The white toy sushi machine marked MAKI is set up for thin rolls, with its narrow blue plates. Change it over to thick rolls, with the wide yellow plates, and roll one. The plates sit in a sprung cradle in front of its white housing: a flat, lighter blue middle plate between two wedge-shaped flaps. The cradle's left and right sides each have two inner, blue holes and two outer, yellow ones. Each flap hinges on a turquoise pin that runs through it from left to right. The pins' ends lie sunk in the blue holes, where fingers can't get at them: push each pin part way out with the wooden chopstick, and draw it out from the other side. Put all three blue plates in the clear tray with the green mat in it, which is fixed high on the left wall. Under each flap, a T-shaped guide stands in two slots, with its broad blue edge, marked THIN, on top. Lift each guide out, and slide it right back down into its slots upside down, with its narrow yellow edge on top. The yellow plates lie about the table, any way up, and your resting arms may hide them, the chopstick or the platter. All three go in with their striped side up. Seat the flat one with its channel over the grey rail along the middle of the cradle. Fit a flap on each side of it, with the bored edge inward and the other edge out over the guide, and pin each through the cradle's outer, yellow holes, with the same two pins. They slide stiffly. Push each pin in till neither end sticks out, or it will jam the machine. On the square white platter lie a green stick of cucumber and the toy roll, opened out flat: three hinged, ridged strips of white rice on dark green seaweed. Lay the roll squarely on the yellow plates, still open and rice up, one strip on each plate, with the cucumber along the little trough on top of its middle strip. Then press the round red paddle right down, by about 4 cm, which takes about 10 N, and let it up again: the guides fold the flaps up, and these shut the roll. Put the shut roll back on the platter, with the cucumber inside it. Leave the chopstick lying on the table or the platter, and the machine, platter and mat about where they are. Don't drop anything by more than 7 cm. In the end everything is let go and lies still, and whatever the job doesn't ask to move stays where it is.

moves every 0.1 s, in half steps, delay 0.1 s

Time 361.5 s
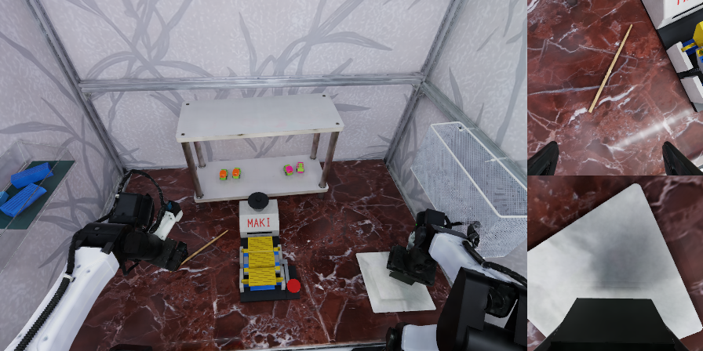C546 R601695337508599514588499453064 L438664339517589542593499463087

R503508505504500499490
R504520509505500497490
R504518509
R503518511
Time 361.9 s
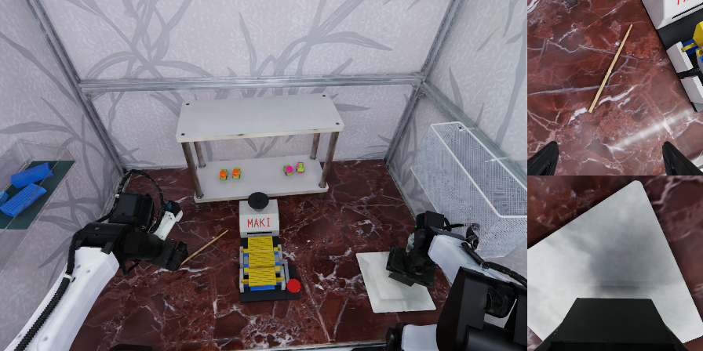C546 R601697337508599515588499453064 L438664339517589542593499463087

R504520509
R503524505
R501520502
R501516502
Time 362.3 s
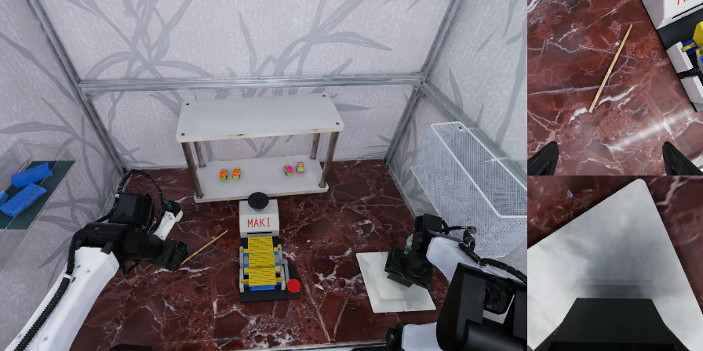C546 R602700337509598516588500453064 L438664339517589542593499463087

R500514502
R499518498498502500490
R499518496
R500514498
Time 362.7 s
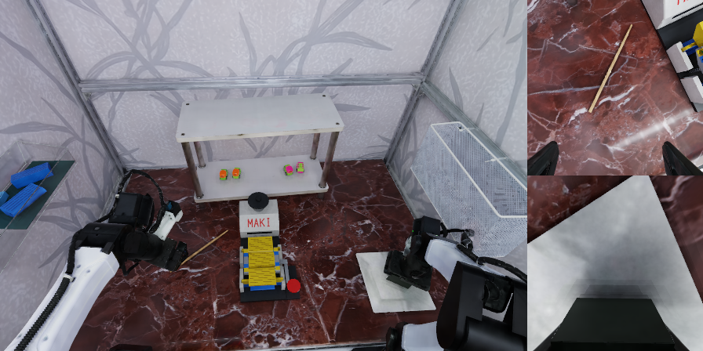C546 R601702337509598516588500453064 L438664339517589542593499463087

R500508500
R501504502
R502504500
R500504500
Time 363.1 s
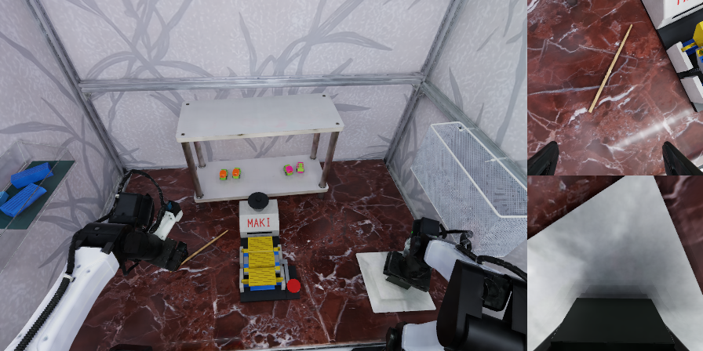C546 R601703337509598516588500453064 L438664339517589542593499463087

R500504500
R500504498
hold
hold
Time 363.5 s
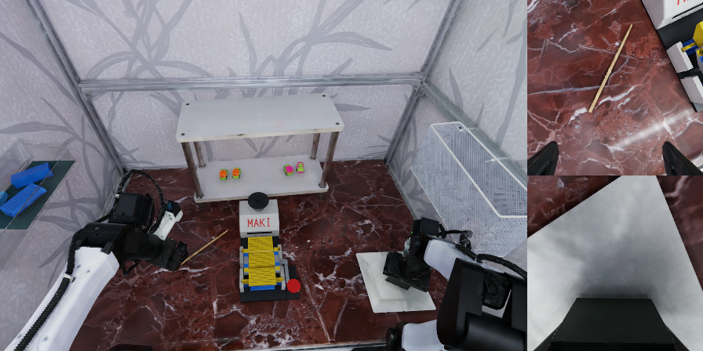C546 R601703337508598515588500453064 L438664339517589542593499463087

hold
R500500500498500500521
R500500498498500500521
R500500498498500500515
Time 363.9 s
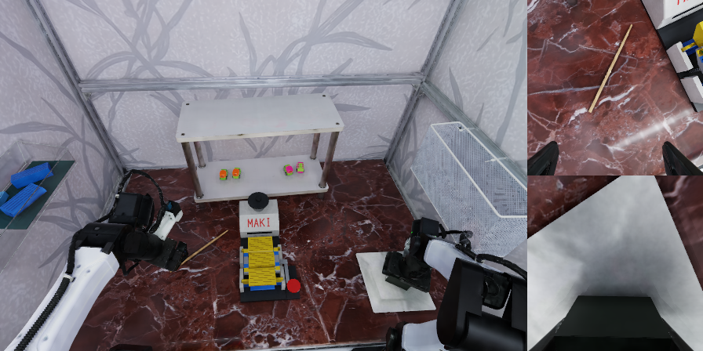C546 R601703337508598515588500453076 L438664339517589542593499463087

hold
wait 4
R493476486493500504500
R487452470486500507500
R481420470488502505500
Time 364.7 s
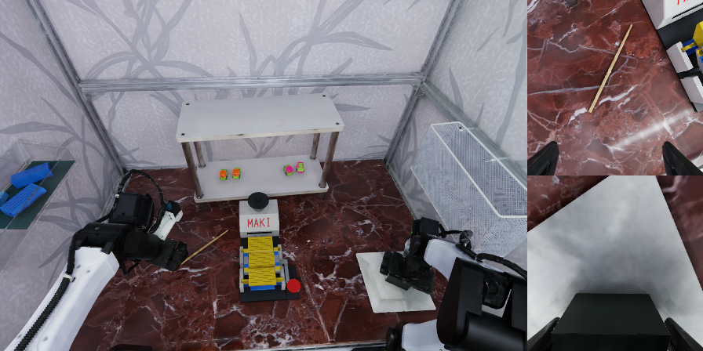C546 R601702336508599513588499452083 L438664339517589542593499463087

R474398471493502502500
R462402472498502501500
R455414468498502501500
R457438473500502502500
